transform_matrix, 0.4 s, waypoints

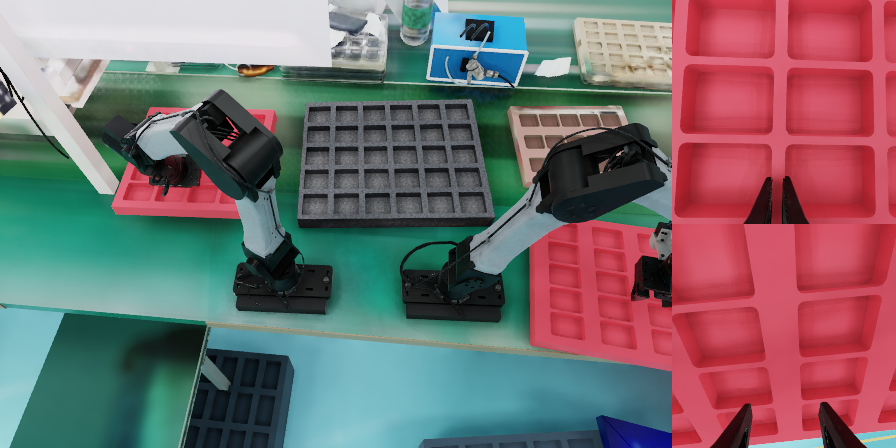R -24 -523 66, -1 -4 -100, -22 -97 4, 50. L 211 394 92, 49 0 -87, 0 -100 0, 9. Camera -411 0 899, 53 7 -84, 7 -100 -4
right matrix: 0.975 -0.222 -0.012 -0.024 -0.222 -0.974 -0.042 -0.523 -0.002 0.044 -0.999 0.066; gripper: 0.050
left matrix: 0.870 -0.005 0.493 0.211 -0.003 -1.000 -0.004 0.394 0.493 0.002 -0.870 0.092; gripper: 0.009

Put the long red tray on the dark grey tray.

right matrix: 0.989 -0.145 -0.005 -0.034 -0.145 -0.989 -0.002 -0.523 -0.005 0.003 -1.000 0.056; gripper: 0.051
left matrix: 0.869 -0.005 0.495 0.211 -0.003 -1.000 -0.005 0.394 0.495 0.003 -0.869 0.092; gripper: 0.000
